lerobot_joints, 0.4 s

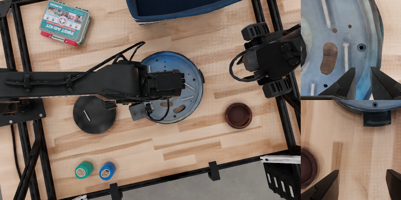R joints 17 63 56 -65 0 12, -63 -244 179, -9 30 -95, 99 8 -7, 40. L joints -8 118 96 -66 0 78, -52 65 97, 0 -2 -100, -8 100 -2, 11. Camera -112 29 701, 4 -1 -100, -21 -98 0
{"right_j1.pos": 16.8, "right_j2.pos": 62.9, "right_j3.pos": 55.9, "right_j4.pos": -64.6, "right_j5.pos": 0.2, "right_j6.pos": 12.2, "right_grip.pos": 50, "left_j1.pos": -7.9, "left_j2.pos": 118.4, "left_j3.pos": 95.8, "left_j4.pos": -66.3, "left_j5.pos": 0.3, "left_j6.pos": 77.8, "left_grip.pos": 14}

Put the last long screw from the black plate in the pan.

{"right_j1.pos": 16.8, "right_j2.pos": 62.9, "right_j3.pos": 55.9, "right_j4.pos": -64.6, "right_j5.pos": 0.2, "right_j6.pos": 12.2, "right_grip.pos": 50, "left_j1.pos": -14.9, "left_j2.pos": 94.2, "left_j3.pos": 69.8, "left_j4.pos": -64.1, "left_j5.pos": 0.5, "left_j6.pos": 63.2, "left_grip.pos": 13}
